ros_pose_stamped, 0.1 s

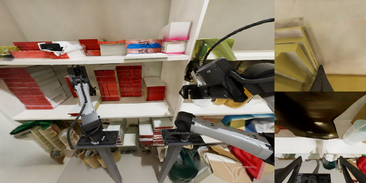R 109 -274 224, 84 0 -55, 0 -100 1, 93. L 401 428 14, -5 -28 -96, 100 -6 -4, 0. Camera -242 12 443, 86 -1 -50, -2 -100 -2
right_pose: {position: {x: 0.1087, y: -0.2740, z: 0.2242}, orientation: {x: 0.880, y: 0.004, z: 0.475, w: 0.004}}
right_gripper: {position: 0.0932}
left_pose: {position: {x: 0.4015, y: 0.4282, z: 0.0142}, orientation: {x: 0.719, y: 0.679, z: -0.118, w: 0.086}}
left_gripper: {position: 0.0000}

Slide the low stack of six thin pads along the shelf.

right_pose: {position: {x: 0.1088, y: -0.2740, z: 0.2242}, orientation: {x: 0.880, y: 0.004, z: 0.475, w: 0.004}}
left_pose: {position: {x: 0.3710, y: 0.4278, z: 0.0137}, orientation: {x: 0.711, y: 0.682, z: -0.164, w: 0.053}}
